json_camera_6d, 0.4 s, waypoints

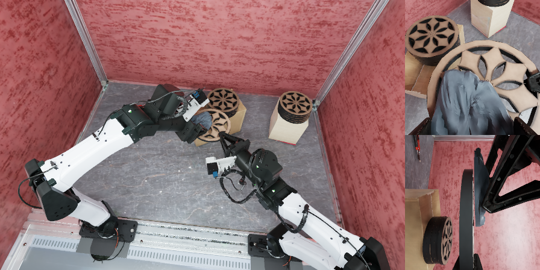R 66 5 750, -58 -67 46, 1 -56 -83, 9. L -17 -38 748, 61 0 79, 57 69 -44, 74. Camera 904, 3 -56 -83
{"right": {"position": [0.066, 0.005, 0.750], "rotation": [-0.814, 0.476, -0.334, 0.008, -0.565, -0.825], "gripper": 0.009}, "left": {"position": [-0.017, -0.038, 0.748], "rotation": [0.546, -0.724, -0.422, 0.574, 0.690, -0.440], "gripper": 0.074}}

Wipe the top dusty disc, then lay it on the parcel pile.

{"right": {"position": [0.068, 0.003, 0.748], "rotation": [-0.821, 0.460, -0.340, 0.027, -0.562, -0.827], "gripper": 0.000}, "left": {"position": [0.013, -0.048, 0.772], "rotation": [0.591, -0.723, -0.358, 0.570, 0.689, -0.449], "gripper": 0.032}}
